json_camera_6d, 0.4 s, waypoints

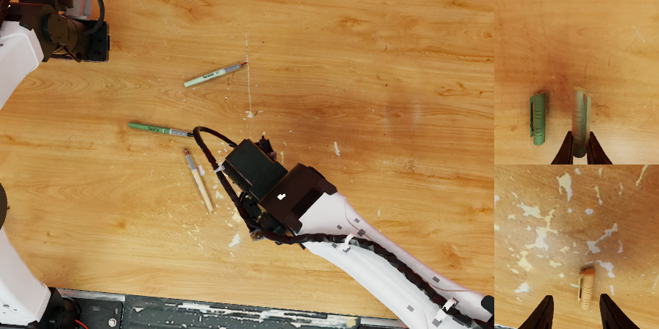R 44 88 708, -5 20 98, 97 -23 10, 44. L -284 -224 775, 1 -19 98, 100 7 0, 14. Camera 754, 0 -18 -98
{"right": {"position": [0.044, 0.088, 0.708], "rotation": [-0.249, -0.951, 0.183, 0.967, -0.233, 0.102], "gripper": 0.044}, "left": {"position": [-0.284, -0.224, 0.775], "rotation": [0.071, -0.980, -0.186, 0.997, 0.072, 0.004], "gripper": 0.014}}

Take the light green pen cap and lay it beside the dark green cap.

{"right": {"position": [0.059, 0.089, 0.713], "rotation": [-0.206, -0.958, 0.197, 0.978, -0.204, 0.029], "gripper": 0.045}, "left": {"position": [-0.282, -0.215, 0.789], "rotation": [0.071, -0.985, -0.158, 0.997, 0.076, -0.023], "gripper": 0.000}}
